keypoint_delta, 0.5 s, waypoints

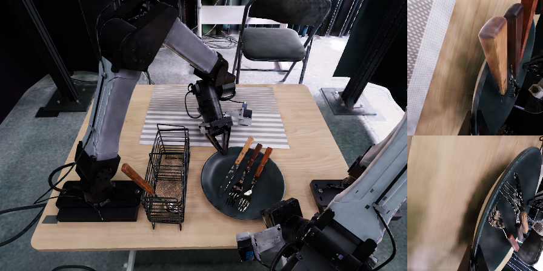R 147 535 242, -32 70 64, -31 -72 63, 6. L 57 529 425, 30 71 -63, 31 -70 -64, 8. Camera 562, 0 74 67, 100 -1 0

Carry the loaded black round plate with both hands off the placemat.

R502501501510514490501494509 L503510501506489491499508507
